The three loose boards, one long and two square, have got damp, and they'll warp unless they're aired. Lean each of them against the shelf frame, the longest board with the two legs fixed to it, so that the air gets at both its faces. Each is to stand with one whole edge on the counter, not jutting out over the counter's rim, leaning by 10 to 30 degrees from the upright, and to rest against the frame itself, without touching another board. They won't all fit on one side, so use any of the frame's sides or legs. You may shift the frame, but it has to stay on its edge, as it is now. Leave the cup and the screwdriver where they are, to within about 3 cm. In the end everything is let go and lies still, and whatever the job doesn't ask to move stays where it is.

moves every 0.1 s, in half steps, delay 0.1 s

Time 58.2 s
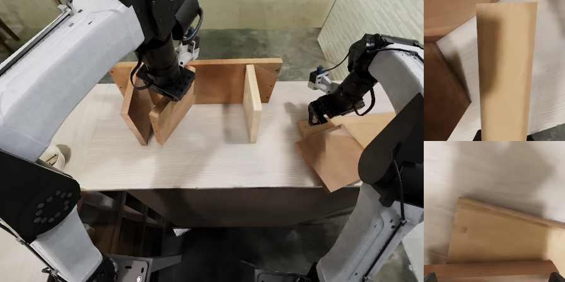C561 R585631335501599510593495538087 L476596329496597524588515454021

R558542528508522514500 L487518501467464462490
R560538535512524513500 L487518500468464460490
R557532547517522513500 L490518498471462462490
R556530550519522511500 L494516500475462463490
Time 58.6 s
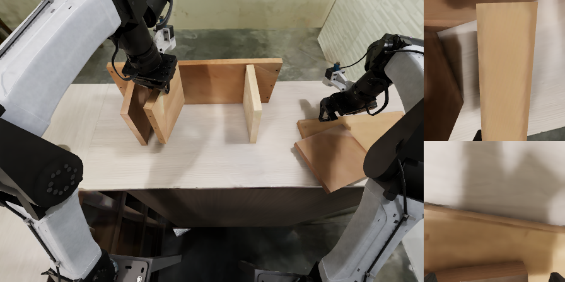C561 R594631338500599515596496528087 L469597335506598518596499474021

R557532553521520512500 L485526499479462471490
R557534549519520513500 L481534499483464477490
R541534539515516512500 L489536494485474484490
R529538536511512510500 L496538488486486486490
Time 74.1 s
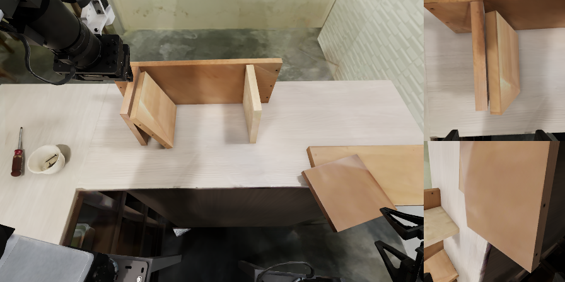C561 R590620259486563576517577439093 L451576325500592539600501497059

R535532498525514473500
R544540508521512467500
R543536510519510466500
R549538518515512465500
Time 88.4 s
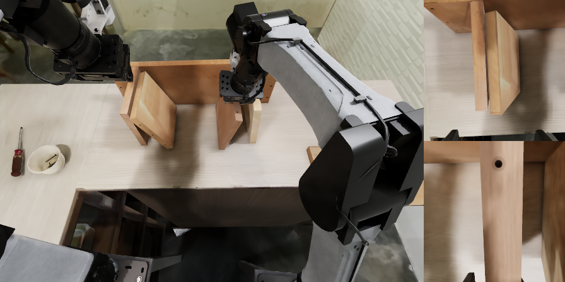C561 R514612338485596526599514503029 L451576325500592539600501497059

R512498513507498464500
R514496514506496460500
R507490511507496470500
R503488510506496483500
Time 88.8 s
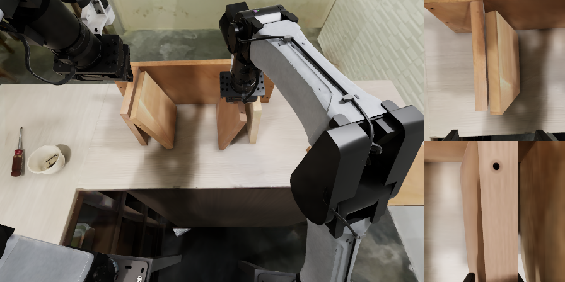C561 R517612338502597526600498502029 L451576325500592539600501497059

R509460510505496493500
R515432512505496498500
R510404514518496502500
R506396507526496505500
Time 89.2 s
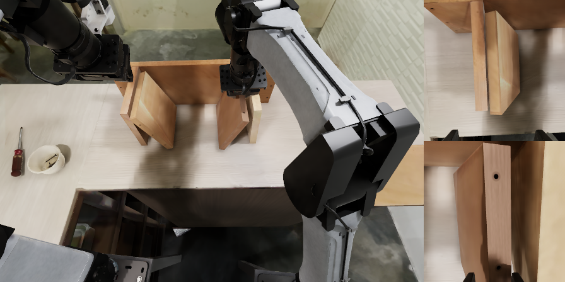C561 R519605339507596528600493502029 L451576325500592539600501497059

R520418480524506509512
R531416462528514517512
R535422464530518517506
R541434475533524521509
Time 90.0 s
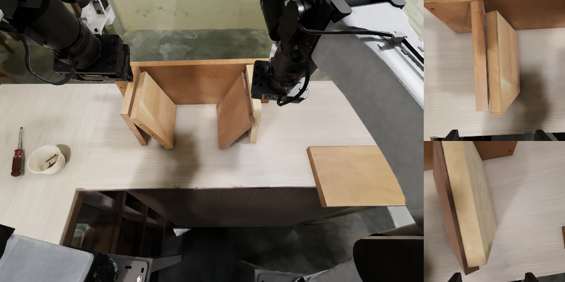C561 R534593326507593537599499485049 L451576325500592539600501497059

R550480486535522526500
R530476500533514521500
R529476502533512521507
R535480498533514521507
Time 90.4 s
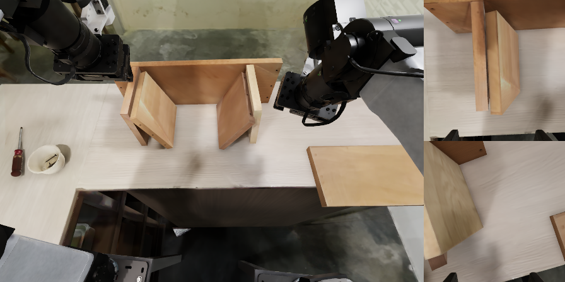C561 R545593319507590543595507470055 L451576325500592539600501497059

R549488484532518523500
R536480496530512517500
R532476499532510516507
R537480499532512518507
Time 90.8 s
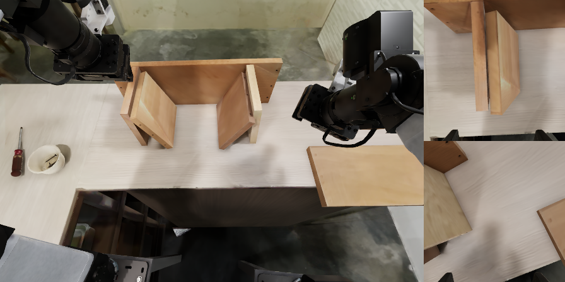C561 R555595313507587548590516459062 L451576325500592539600501497059

R551490483531516520500
R536482494529512515500
R533478497531508514508
R537480497533508514508
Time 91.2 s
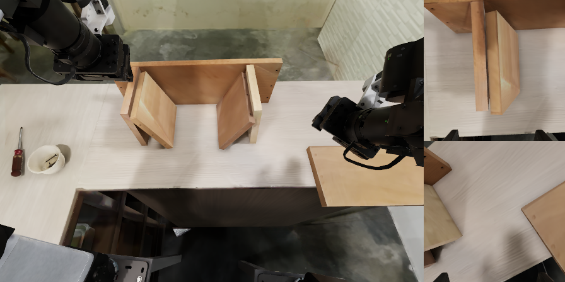C561 R565596307507584554583525450070 L451576325500592539600501497059

R555488484532514516500
R538482495530508511500
R533478497531504509507
R540482496533504510507
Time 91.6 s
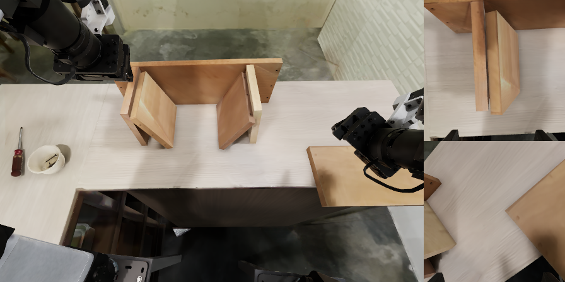C561 R574597301508581558573534441077 L451576325500592539600501497059

R557488483533510510500
R538482495530504507500
R535480498530502505506
R540484496532502505506
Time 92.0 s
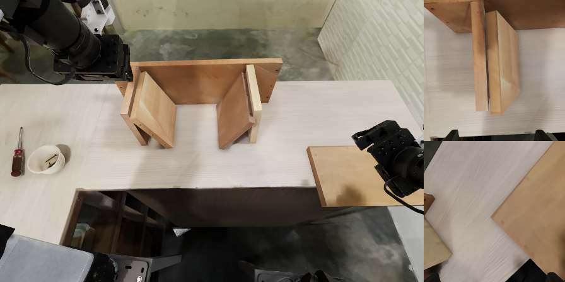C561 R583599295510579561563542435082 L451576325500592539600501497059

R558490481534510506500
R540486496530502500500
R535486498530500500505
R539490497532502499505
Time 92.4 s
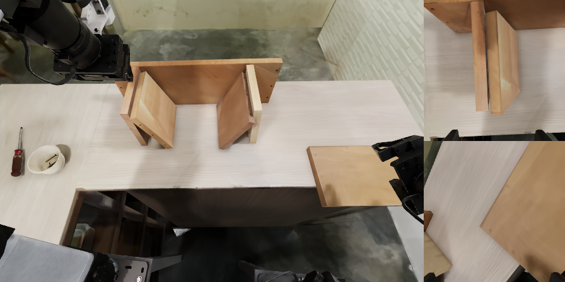C561 R592602288513576564551551430088 L451576325500592539600501497059

R556502482533510504500
R559510479533512504500
R555512484533510502500
R554518486532508499500
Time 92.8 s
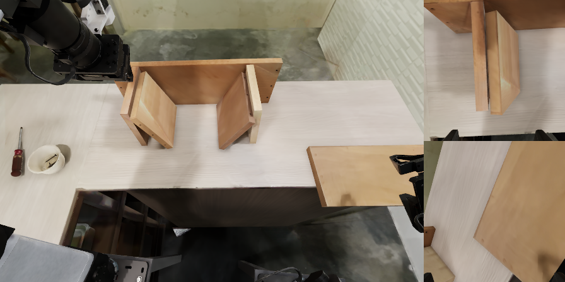C561 R600605282515571568539559429092 L451576325500592539600501497059

R552524487532510499500
R552526485530510498500
R550528484531512497500
R548534490531514497500
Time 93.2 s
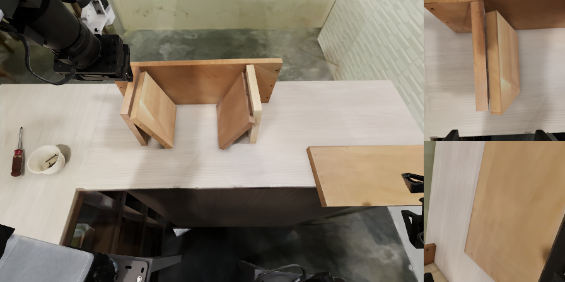C561 R609615274520567571522568430092 L451576325500592539600501497059

R545540493531514497500
R540536500530512494500
R538538507528514493500
R533542514529514491500
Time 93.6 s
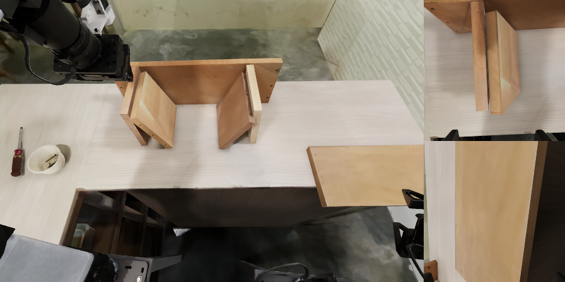C561 R613626270523564573508574433092 L451576325500592539600501497059

R528524517526510488500
R528524521524512486500
R533522527525514484500
R535520543523510485500
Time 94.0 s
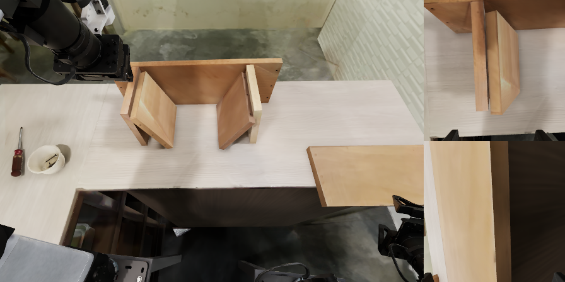C561 R614637269527562574496577437092 L451576325500592539600501497059

R539506557519506483500
R543476552515502476500
R544468548514500473500
R543470546512500474500
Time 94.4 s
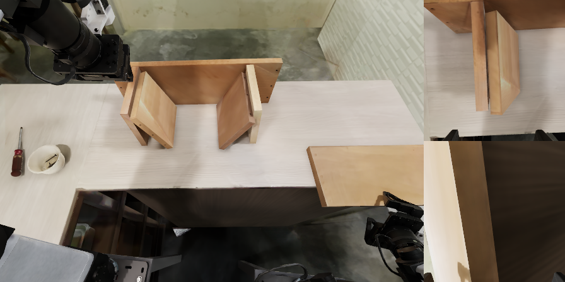C561 R616646274528559575489580441092 L451576325500592539600501497059

R538476548510498478500
R529474538509498480500
R529472532509498480500
R525472531509498482500
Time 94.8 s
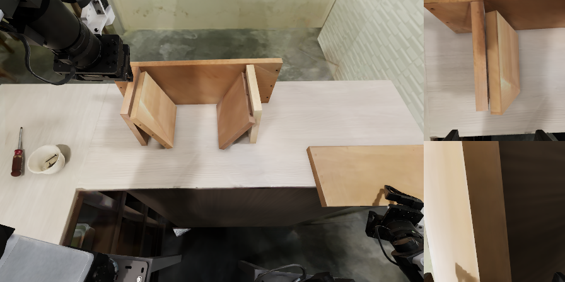C561 R619646279531558575490581442092 L451576325500592539600501497059

R524476532509496482500
R522476534509494482500
R520476533508494484500
R520476533508496484500
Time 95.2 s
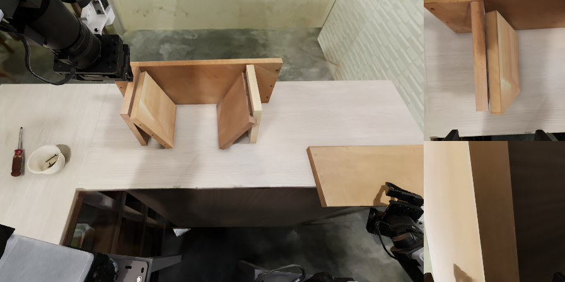C561 R621647281532558575491581442092 L451576325500592539600501497059

R517474530508496484500
R514474524508496484500
R512474519508494484500
R513472517511494483500
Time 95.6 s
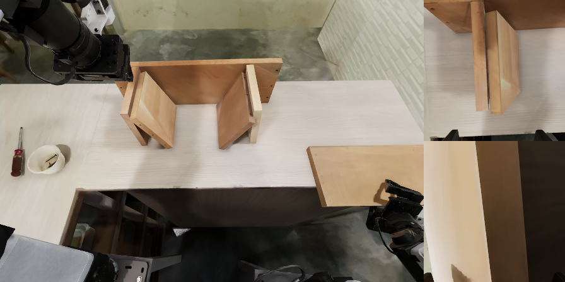C561 R622647283532558575490581442092 L451576325500592539600501497059

R512472519511494483500
R510472519510494484500
R507474515507494486500
R504480512506494489500
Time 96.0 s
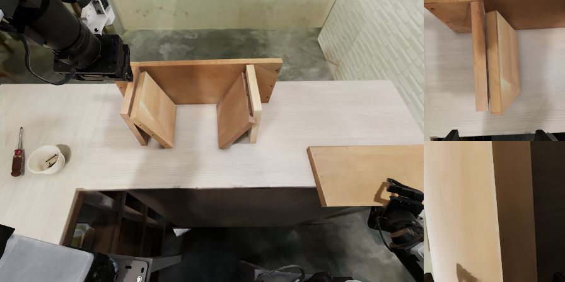C561 R623646284534556576493582443092 L451576325500592539600501497059

R503484510505496491500
R502488507504496495500
R499494504
hold
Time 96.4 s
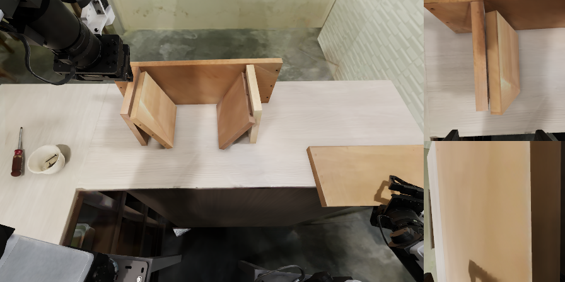C561 R624644285535552578497583445092 L451576325500592539600501497059

hold
hold
hold
R500498500500500500460
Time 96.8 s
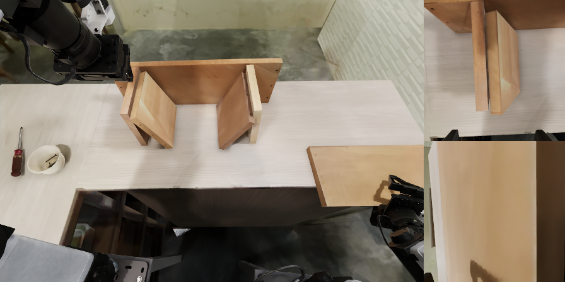C561 R624643286534552578498584445092 L451576325500592539600501497059

R500494500500500500460
R499488502500500500460
R504472508503500497460
R507446515504500495460
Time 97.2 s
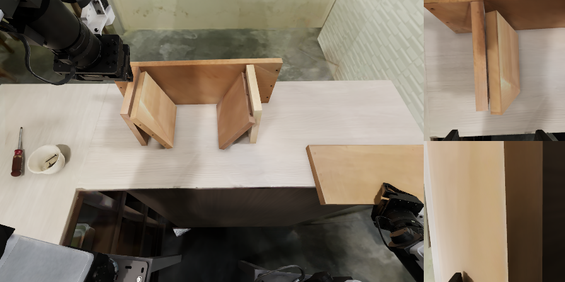C561 R623645285533555577496582443048 L451576325500592539600501497059

R504442512500502500460
R505428517498502499461
R505416521498502499464
R505416521496502499467
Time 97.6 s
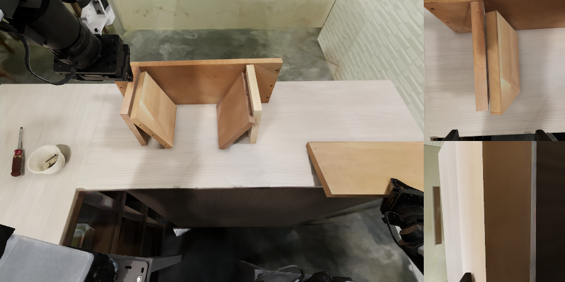C561 R623635287533551579498584446032 L451576325500592539600501497059

R506418519496504499471
R507448509496504499475
R507474498494504498478
R510480497499504497479
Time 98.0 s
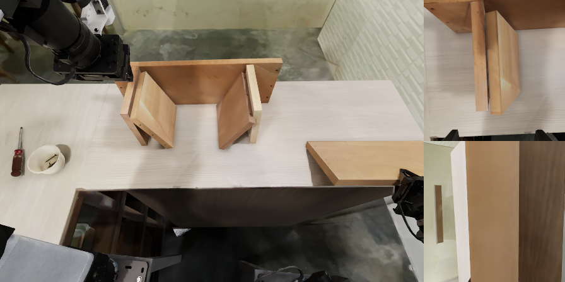C561 R623626291533552579498584445022 L451576325500592539600501497059

R510480497499504497478
R510482497
R510482497
R510484497
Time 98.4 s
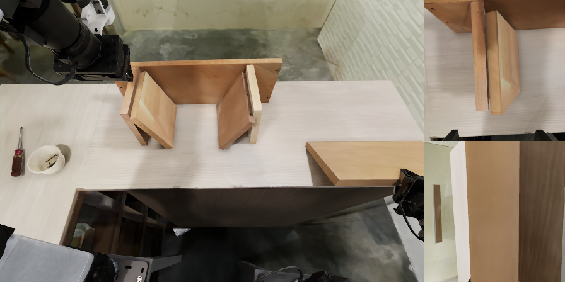C561 R623625291532553578498583445022 L451576325500592539600501497059

R509484499
R510486502
R510486502
R510488502
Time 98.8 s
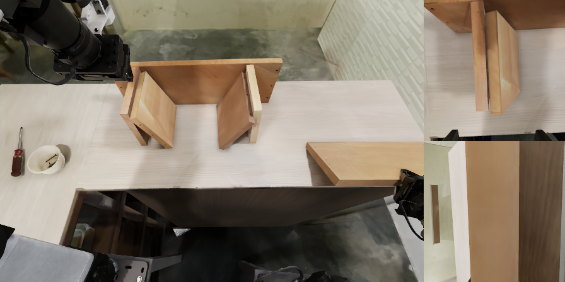C561 R622625290532554578498582443022 L451576325500592539600501497059

R509488503
R508488503
R501454513492498499490
R494420523479494499490
R479400533467490498490
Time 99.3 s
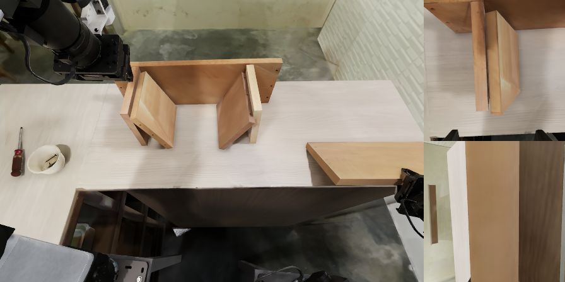C561 R623623291532557575498580440022 L451576325500592539600501497059

R465394536465486496490
R454402545467478492490
R445402552472472490490
R442408560474466488490
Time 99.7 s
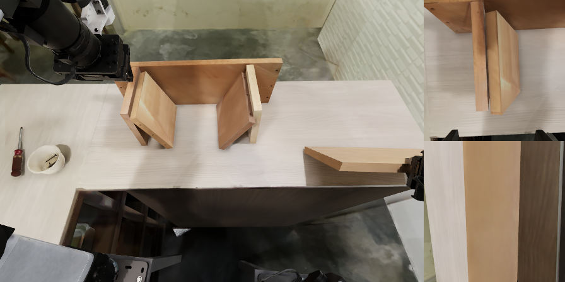C561 R619616293529575559497563422022 L451576325500592539600501497059

R447412568480464486490
R457418576483462481490
R465424579487462478490
R467426577489460477490
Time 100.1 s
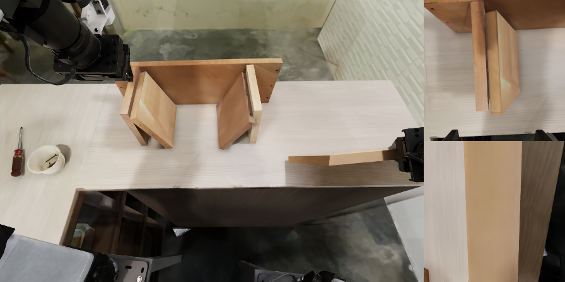C561 R607610297519589542508541409022 L451576325500592539600501497059

R467428577490460475490
R467432577493458474490
R466438575493456474490
R465446572493456474490
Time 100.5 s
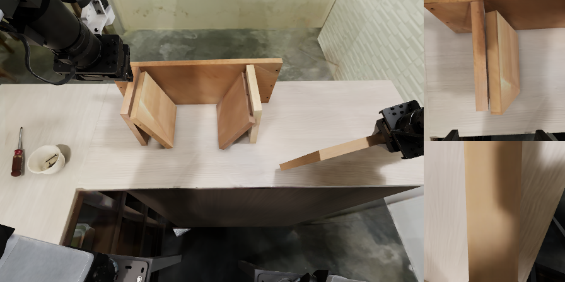C561 R598606305516594530526525407022 L451576325500592539600501497059

R463454565491454473490
R461462560491454473490
R462464556490454475490
R463468555491454473490
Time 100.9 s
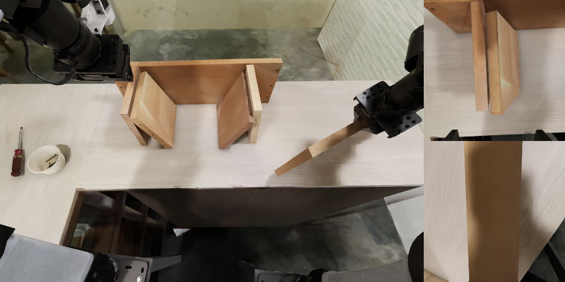C561 R588604314516596523549512414022 L451576325500592539600501497059

R463468555490452471490
R459470553490452469490
R457470552490452469490
R455472554492452469490
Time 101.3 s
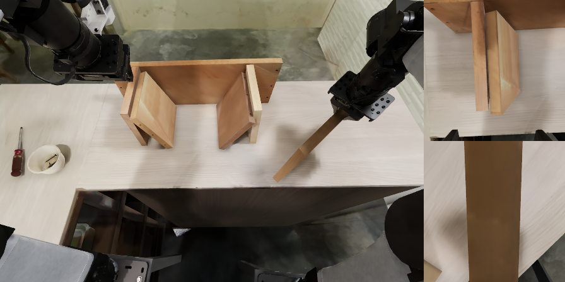C561 R579604322518597518568501427022 L451576325500592539600501497059

R453474553491452467490
R452478550493454468490
R450480548495458466490
R460480541497466469490
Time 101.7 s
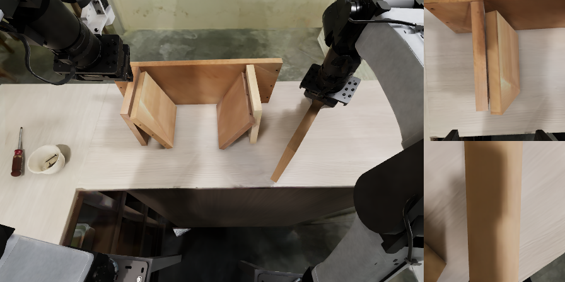C561 R567606331521596517583492444022 L451576325500592539600501497059

R463482536498474471490
R471482532500482472490
R479482528501486473490
R485480522501490473490
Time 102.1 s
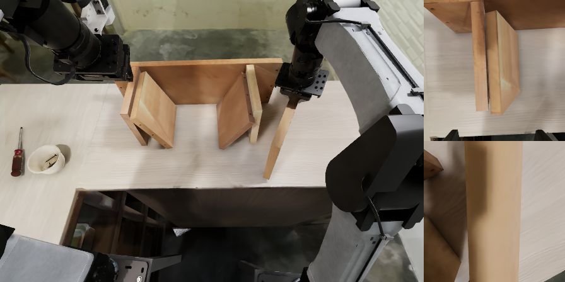C561 R555609337523596518589487456022 L451576325500592539600501497059

R502474511503494475490
R509482505502496477490
R515486499501498479490
R520490499501498479490
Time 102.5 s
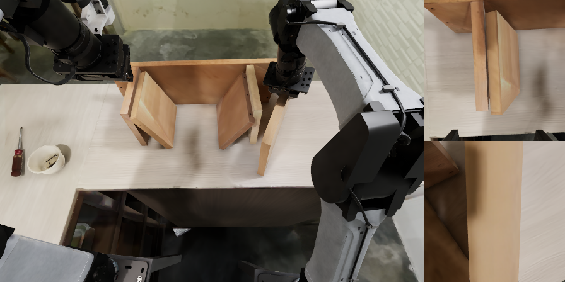C561 R550610340524595519590486458022 L451576325500592539600501497059

R519494501501498479490
R517500500499496478490
R517504500499496478490
R517506500499496478490
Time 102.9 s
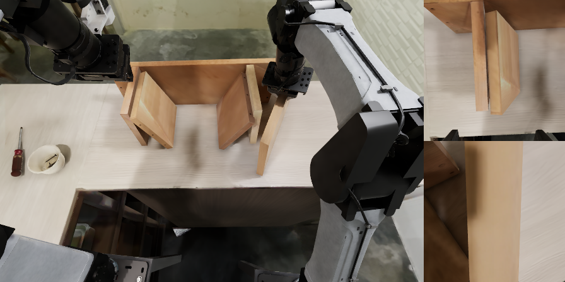C561 R550610340525595519589486458022 L451576325500592539600501497059

R517512500499496478490
R517518500499496480490
R517518500499496480490
R517518500499496480490
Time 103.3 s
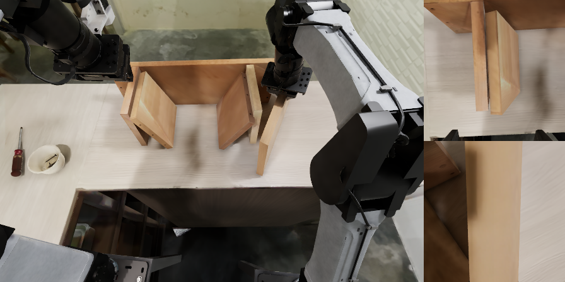C561 R550610340526595520589485458022 L451576325500592539600501497059

R517518500498496482490
R517518500498496482490
R517518500496496482490
R517518500496498482490
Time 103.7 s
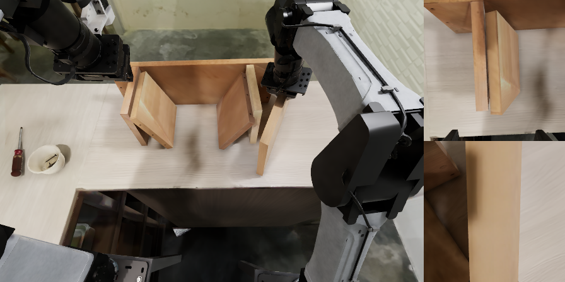C561 R550610340526594521589485458022 L451576325500592539600501497059

R517518500495498483490
R520516499495498485490
R520516499494498487490
R520516497493498489490
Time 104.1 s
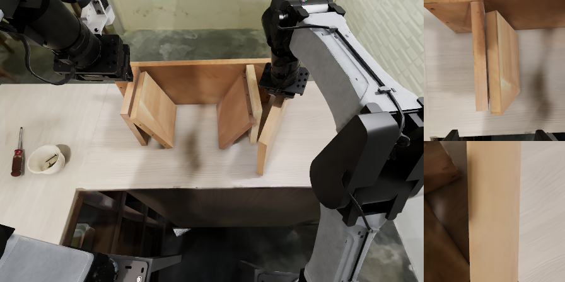C561 R549610341528593522589483458022 L451576325500592539600501497059

R516516497493498489490
R518516496493498491490
R518516496493498491490
R517516495493498491490
R518516496493498491490
R511510498496500494514
R504506500496500499507
